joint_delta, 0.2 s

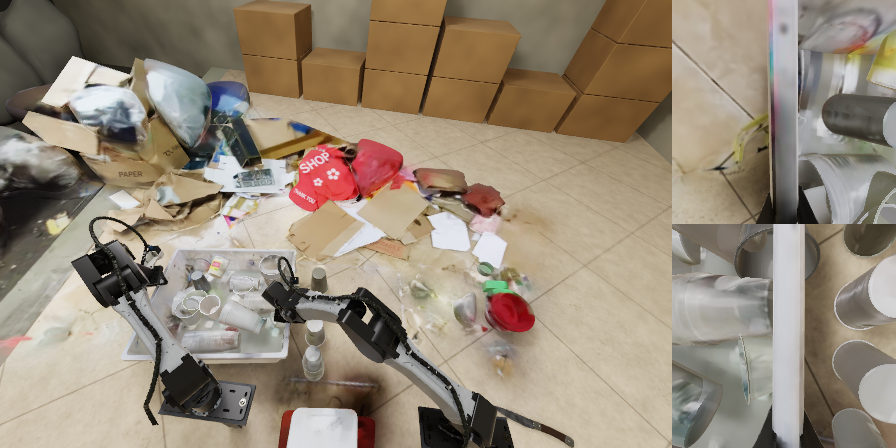R joints 63 157 116 -27 11 55, 292 189 191, 34 24 -91, 14 -97 -21, 11. L joints 52 154 114 -45 19 41, 352 673 198, 30 -13 -94, 15 -97 18, 12. Camera -114 11 1104, 68 5 -73, 11 -99 3

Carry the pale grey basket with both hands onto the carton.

R502533507550554496489 L500527504546552500488
